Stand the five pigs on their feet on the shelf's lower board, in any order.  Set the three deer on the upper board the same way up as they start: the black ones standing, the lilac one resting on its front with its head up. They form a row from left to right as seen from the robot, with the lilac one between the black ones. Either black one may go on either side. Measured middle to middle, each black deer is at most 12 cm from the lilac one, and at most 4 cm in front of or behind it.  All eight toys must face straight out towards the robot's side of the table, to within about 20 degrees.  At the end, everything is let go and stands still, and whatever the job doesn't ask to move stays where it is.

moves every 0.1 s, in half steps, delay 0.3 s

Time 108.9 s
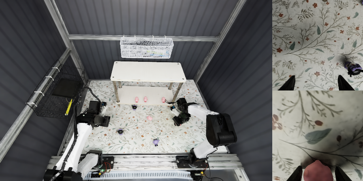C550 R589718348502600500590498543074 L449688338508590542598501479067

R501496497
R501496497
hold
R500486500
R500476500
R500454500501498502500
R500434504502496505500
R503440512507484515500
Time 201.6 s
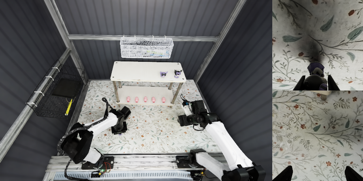C550 R588685341493592540598499521082 L475713325498600499600502504035

L508500512505526496500
L508502512505514496500
L507508510503508497500
L507512510503504497500
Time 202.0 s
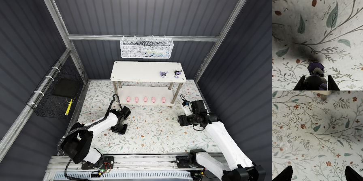C550 R588685341493592540598499521082 L475713325498600500595501470035

L507508510
L507506510
L508500512
L507500510
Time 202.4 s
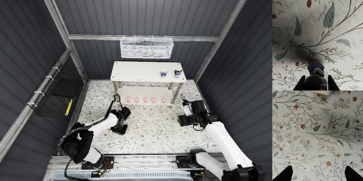C550 R588685341493591540598499521082 L474715325499600500595501467035

L506500508
L506500508
L506500508
L505500506
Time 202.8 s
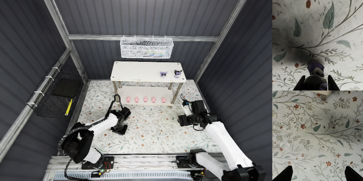C550 R588685341493592540598499521082 L475715326499600500594501467035

L505500506
L505500506
L505500506
L505500506
L505500506
L504500505
L503500503
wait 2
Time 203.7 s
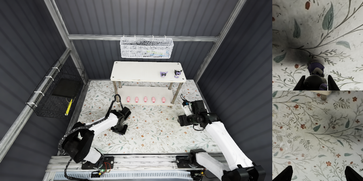C550 R588685341493591540598499521082 L475715326499600500594501467035

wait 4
L501500502502500499540
L501498502502500499540
L497498497498500501527
L491496489497500503505
L491496489
L491496489
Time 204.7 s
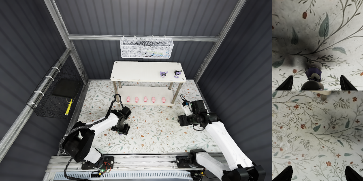C550 R588685341493591540598499521082 L477715328502600503594499467076

L489496490
L492496493
R478504501500492504500 L496486495
R457510502497484508500 L497476499
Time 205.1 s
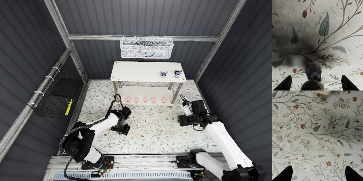C550 R588685341493591540598499521082 L476715327501600502594500467078

R432516505496474511500 L498460501
R415520506496466515500 L501448506
R415518506497468517500 L501448506
R414516504500468520500 L485438511508496494500
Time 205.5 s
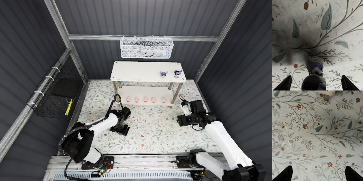C550 R584686341490592538596500526082 L475713326500600500594500467078

R411516503500468520500 L471430513514494492500
R410518501500468520500 L462420517518494487500
R407524498498466521500 L450430525525494487500
R404526495499466522500 L439446530527496488500
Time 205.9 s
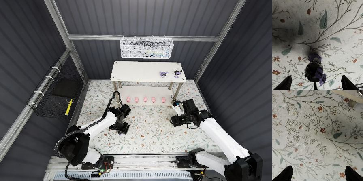C550 R571688343478591535591506542082 L474705327502600504595499468078

R407524494501466522500 L437460531526496490500
R406524490504466523500 L435470532528498494500
R404520491504466523500 L436478533531500497500
R405520488505466522500 L439480534534500498500
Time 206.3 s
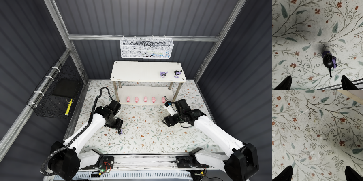C550 R557691344465589530582513556082 L464693332508598520597497475078

R403520489506466524500 L455480536532502499500
R401518485509466525500 L469480538530504498500
R403516485511466524500 L478482539526504499500
R402514483513466523500 L488488532519504498500
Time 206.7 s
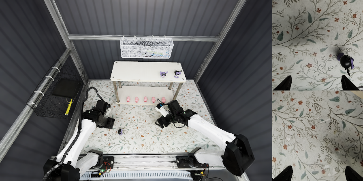C550 R543694343453584526571518568082 L452690334507595532598500480078

R402512483513466525500 L497492528514504498500
R407510483513466525500 L504494524513504499500
R407510478516466526500 L504494523512504497500
R405508475519466527500 L504496523512502497500
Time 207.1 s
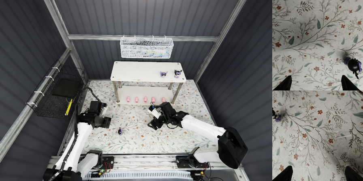C550 R529696342442578522558520579082 L449689335507592538598501480078

R410506475519468527500 L504494523512502497500
R411502472521470528500 L502494519510502498500
R411500472525470530500 L502494514506500499500
R417498472524472529500 L501496508
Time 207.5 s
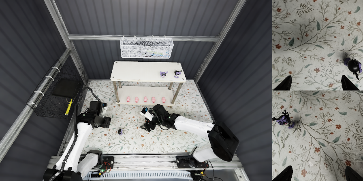C550 R514698339432571518543520588082 L449689337508592539598501479078

R415498468525472530500
R421494470525474530500
R425492470524476529500
R448490477519482522500
